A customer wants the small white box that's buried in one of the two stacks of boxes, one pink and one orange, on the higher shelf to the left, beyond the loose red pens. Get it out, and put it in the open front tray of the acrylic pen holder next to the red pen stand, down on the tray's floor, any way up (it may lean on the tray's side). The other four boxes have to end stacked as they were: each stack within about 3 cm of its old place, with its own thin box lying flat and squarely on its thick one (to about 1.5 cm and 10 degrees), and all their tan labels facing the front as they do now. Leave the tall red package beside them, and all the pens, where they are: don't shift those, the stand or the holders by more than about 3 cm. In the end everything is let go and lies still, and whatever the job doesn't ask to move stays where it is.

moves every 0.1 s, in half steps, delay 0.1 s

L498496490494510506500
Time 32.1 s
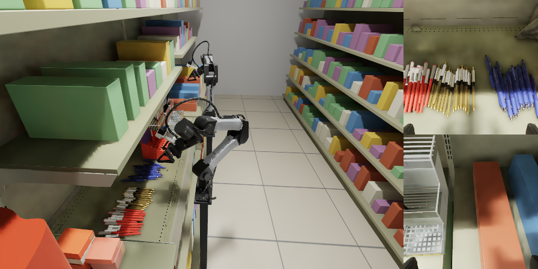C531 R475625683418556511511496599093 L455643448415553506508501600093

L497492480490518510500
L495492456492514510500
L492490448494514510500
L490482442494510514500
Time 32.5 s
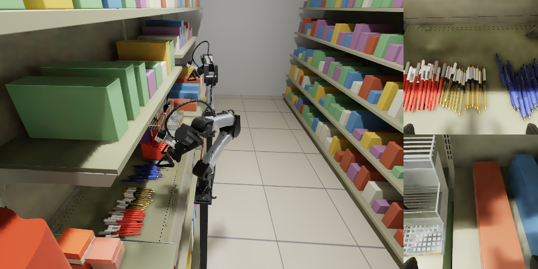C531 R475625683418556511511496599093 L455645438415553503505503600093

L493478464494512514500
L493478460494510514500
L494476450494506514500
L496478432496500514500
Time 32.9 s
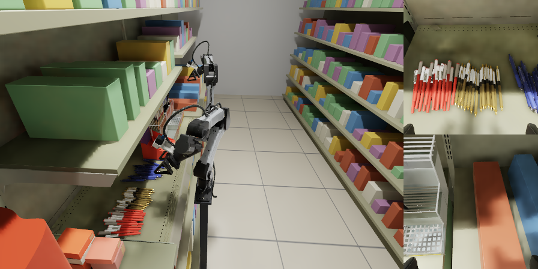C531 R475625683418556511511496599093 L454645428414551501503504600093

L494482446498502514500
L492478444494504514500
L492476438495502516500
L494472424495500516500
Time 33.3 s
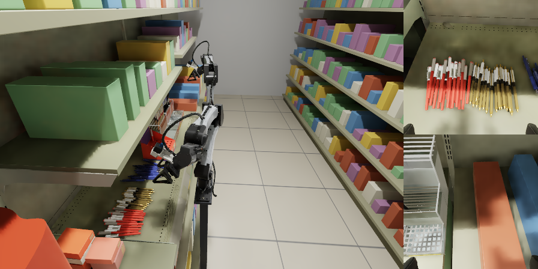C531 R475625683418556511511496599093 L454646417414550499499500600093

L493476418495500516500
L493476418495500516500
L492476428495500516500
L492476426495500516500
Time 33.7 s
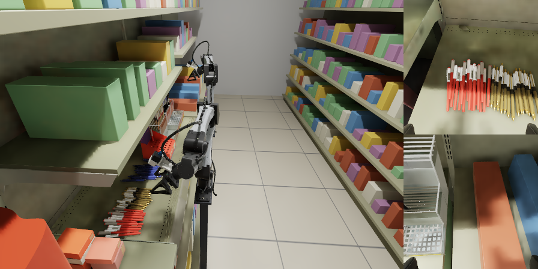C531 R475625683418556511511496599093 L454646402412548496495500600093

L494476422497500516500
L494478434496500514500
L494480432496500514500
L494478430496500514500
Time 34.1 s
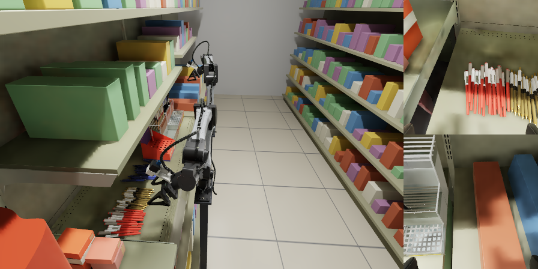C531 R475625683418556511511496599093 L454646389411546493492500600093

L494478442498500514500
L496480438498498514500
L494482438500498514500
L496480424500498514500
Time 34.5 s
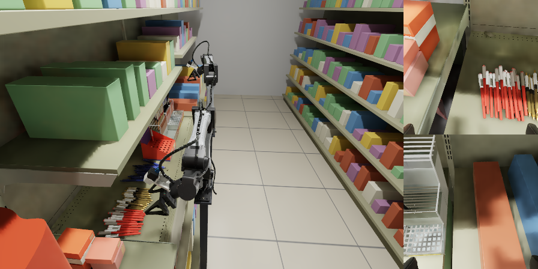C531 R475625683418556511511496599093 L454646380410544491491501600093

L496482420502496514500
L496484428502498514500
L496484436502498514500
L496482440502498514500
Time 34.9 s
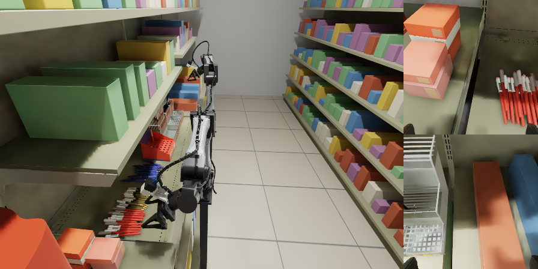C531 R475625683418556511511496599093 L454646367410541488488502599093

L496484444504498514500
L496484448504498514500
L497486454504500512500
L497486470504500512500
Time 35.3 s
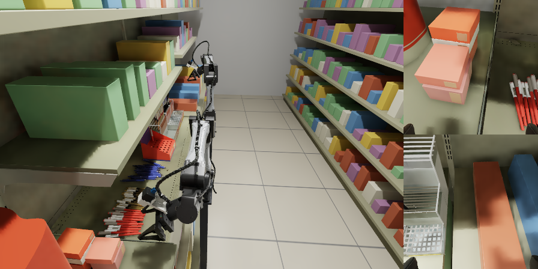C531 R475625683418556511511496599093 L453646358409539486485501599093

L499486476502502510500
L497488480504502510500
L497488480502502510500
L499492482504502510500
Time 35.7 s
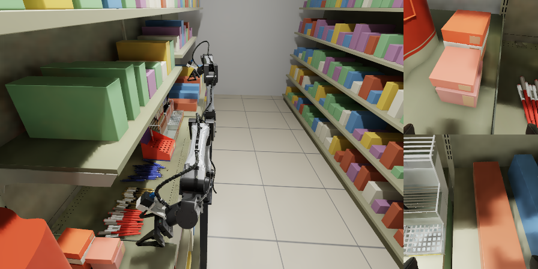C531 R475625683418556511511496599093 L453646353409538485484501599093

L500492484504502510500
L499490482504502510500
L500490484504502510500
L498490486504502510500
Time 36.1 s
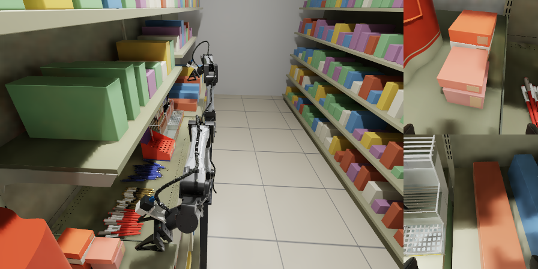C531 R475625683418556511511496599093 L453646351409538484484501599093

L498490492504502508500
L500490496504502508500
L500490498502502508500
L500492500504502508500
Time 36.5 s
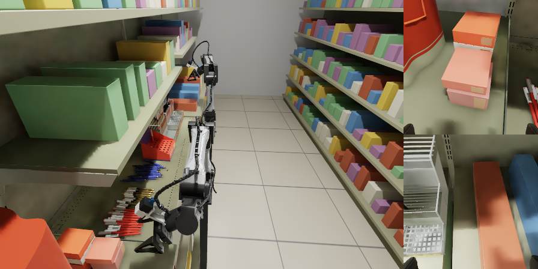C531 R475625683418556511511496599093 L453646350409537484483501599093

L500492500504504508500
L500492502504504508500
L498494502504502506500
L498498504
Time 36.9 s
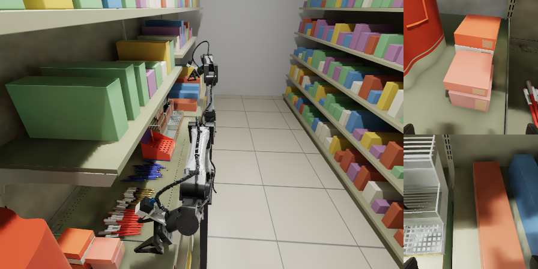C531 R475625683418556511511496599093 L453645349408535485484500599093

L498500504
hold
hold
hold
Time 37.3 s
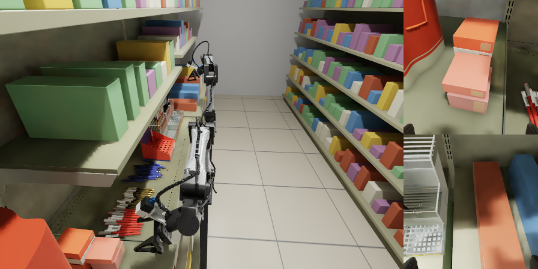C531 R475625683418556511511496599093 L453644350407534485484499599093

hold
L482504501502506498500
L464506499504510496500
L446504494504514494500
L430502496502518492500
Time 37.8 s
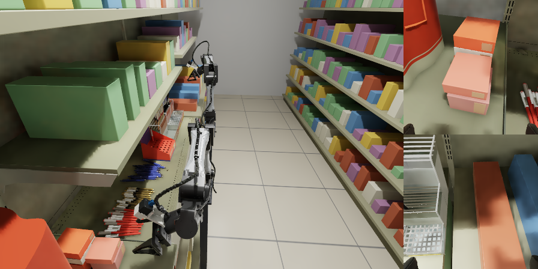C531 R475625683418556511511496599093 L450645348407535489487496599093

L430500496500520492500
L436502494498518492500
L446504494498514490500
L448508496500512490500
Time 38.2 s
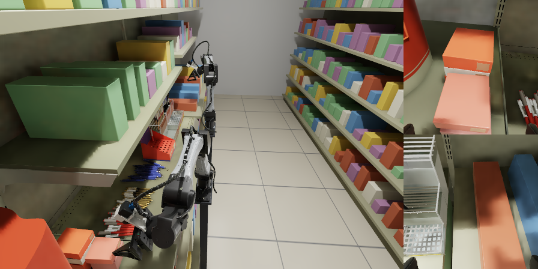C531 R475625683418556511511496599093 L438643347407536500498496600093

L452506495498512490500
L456508495498512490500
L472512497498508490500
L478514499500506490500
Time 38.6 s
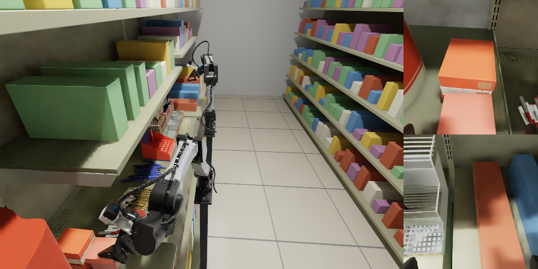C531 R475625683418556511511496599093 L431643345407537505504497600093

L480512501498504490500
L478510499496504492500
L478510499496504492500
L478510497496506492500
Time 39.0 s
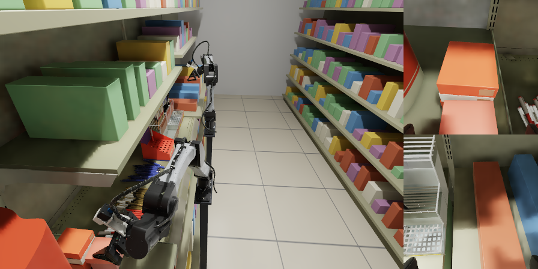C531 R475625683418556511511496599093 L429643345408538507506496600093

L480510495496504492500
L482512497496504492500
L482512499496504494500
L486510498494502494500
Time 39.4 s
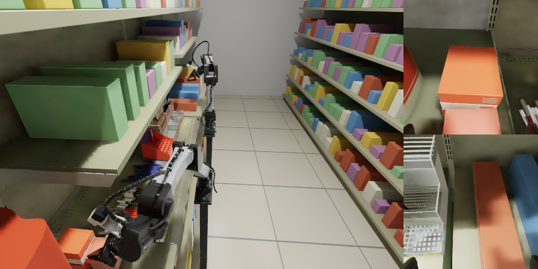C531 R475625683418556511511496599093 L427642344408538509508496600093

L490512498494502494500
L494510500496502494500
L494512500496500494500
L494512500496500494500
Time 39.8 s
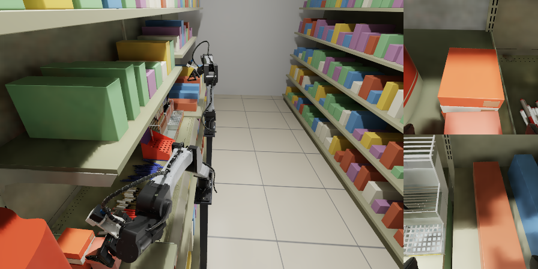C531 R475625683418556511511496599093 L426642344408538509508497600093

L494512500496500494500
L496510500496500494500
L498508500
L500504500
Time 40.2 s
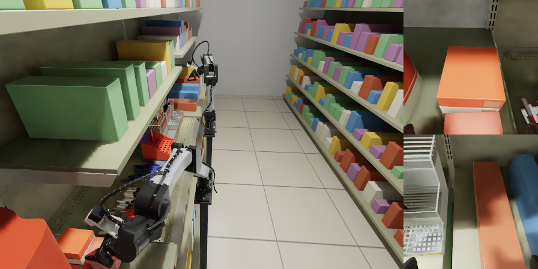C531 R475625683418556511511496599093 L425643344409540509508498600093

hold
hold
hold
hold
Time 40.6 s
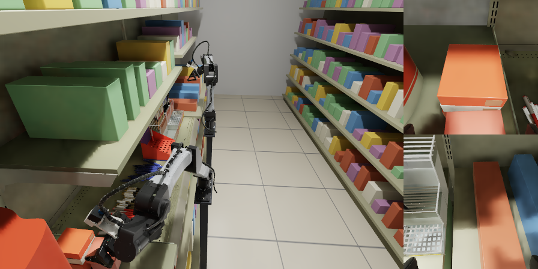C531 R475625683418556511511496599093 L425644344409541508508498600093

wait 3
L486502500500502502500
L472504501
L458508501498504502500
L452514499
L456520495
L464522491
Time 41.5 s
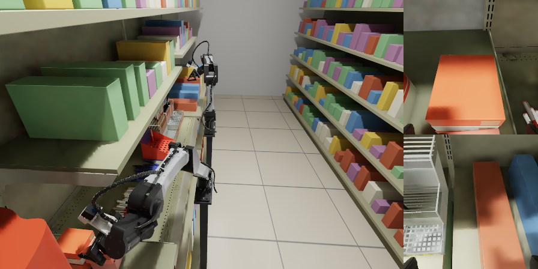C531 R475625683418556511511496599093 L418644346409541511512500599093

L478520489502498500500
L480518489
L482518491
L482514491
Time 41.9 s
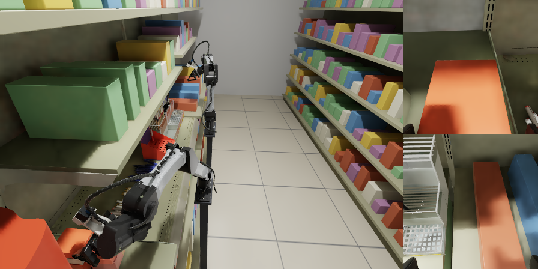C531 R475625683418556511511496599093 L415646346409541511512500599093

L480514493
L482512495
L486514492
L488514494504498498500
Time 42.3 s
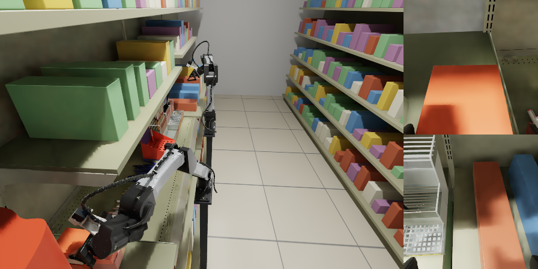C531 R475625683418556511511496599093 L412648347409541512513500599093

L488510492
L492508492
L494504490
L496500490
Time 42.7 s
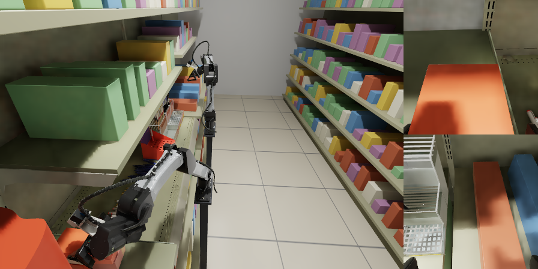C531 R475625683418556511511496599093 L411649347410541512513499599093

L498500490
L498500490
L498500490
L498498490
L498498494
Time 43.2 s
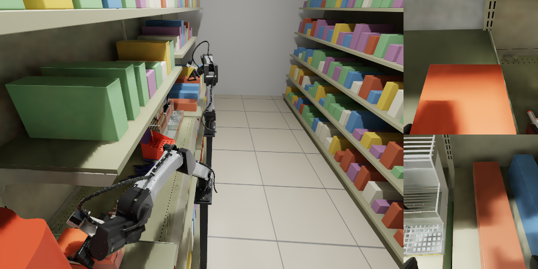C531 R475625683418556511511496599093 L411649347410541512512498599093

L500498496
hold
hold
L500498498498500502495
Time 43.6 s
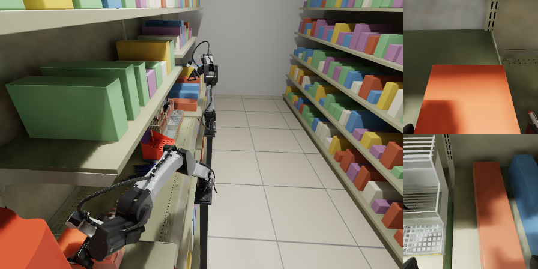C531 R475625683418556511511496599093 L411649346410541511512498599092

L500500498500500500495
L500500500500500500490
L500500502500500500490
L502502502502500500490
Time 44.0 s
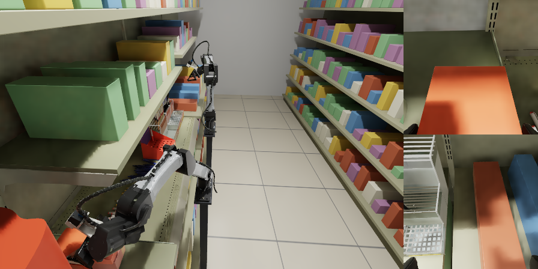C531 R475625683418556511511496599093 L411649346409541511512499599081

L502502502502500500490
L502502502502500500490
L502502502502500500490
L502502502502500500490
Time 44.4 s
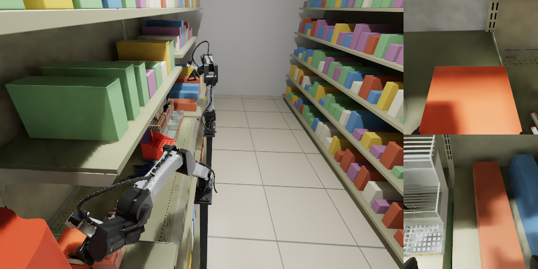C531 R475625683418556511511496599093 L411648346409541511512499599068

L502502502502500500490
L500502502500500500490
L500502502502500500495
L502502502502500500495
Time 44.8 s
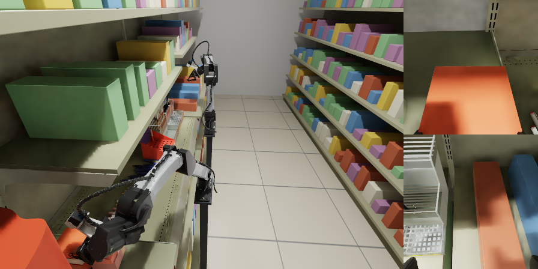C531 R475625683418556511511496599093 L410649346409540511512499599068

L504486500500496498495
L506472498500492498505
L522462499498490500500
L540452499496486500500
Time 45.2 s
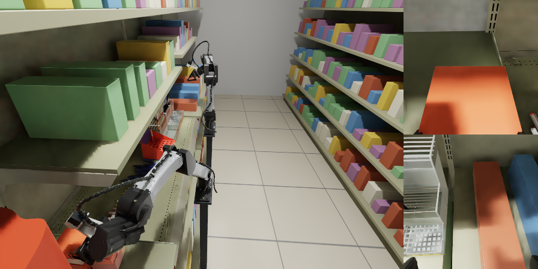C531 R475625683418556511511496599093 L410648346409540511511498599068

L566454496494484500500
L586456487494482500500
L582458483490484502500
L584458483488486502500
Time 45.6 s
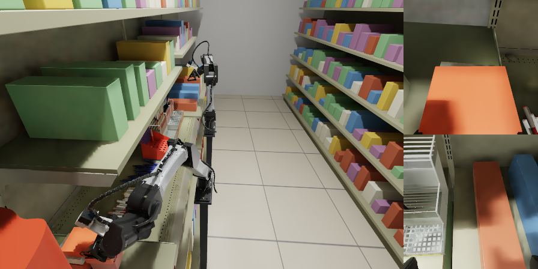C531 R475625683418556511511496599093 L421648345409542505502493600068

L582460489488490502500
L570460494486492502500
L576460496488492504500
L580460500488492504500
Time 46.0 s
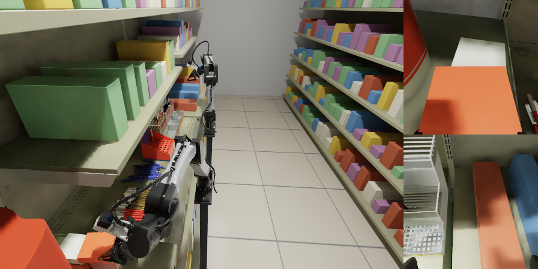C531 R475625683418556511511496599093 L435649342410543497493493600068

L562454502486496504500
L566448500484496506500
L570448500482494507500
L576458500482494507500
